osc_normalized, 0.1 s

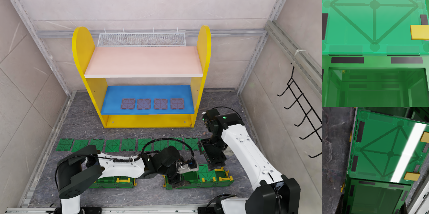R 178 -237 174, -11 13 -98, -96 -26 8, 76. L 156 -164 79, 3 -75 -67, -100 -4 0, 81. Camera -123 -52 888, 64 0 -77, -1 -100 -1

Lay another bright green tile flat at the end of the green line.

[-0.011, 0.017, -0.057, -0.011, 0.005, 0.019, -0.62, 0.000, 0.000, 0.000, 0.000, 0.000, 0.000, -0.47]
